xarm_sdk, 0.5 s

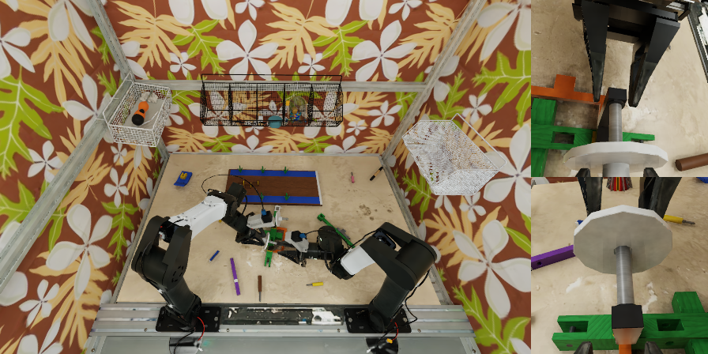R 215 0 61, 18 94 -29, 98 -19 -2, 32. L 232 72 102, -24 -70 -67, -97 11 23, 33. Camera -109 64 874, 63 0 -78, 0 -100 1
right.set_servo_cartesian([215.1, -0.2, 60.5, -175.9, -73.2, 75.1])
right.set_gripper_position(291)
left.set_servo_cartesian([232.3, 71.7, 101.7, 161.5, -44.8, -83.3])
left.set_gripper_position(305)

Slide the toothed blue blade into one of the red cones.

right.set_servo_cartesian([207.4, -47.2, 81.3, -180.5, -74.7, 79.0])
right.set_gripper_position(293)
left.set_servo_cartesian([244.2, 110.5, 132.9, 163.2, -43.1, -84.3])
left.set_gripper_position(318)
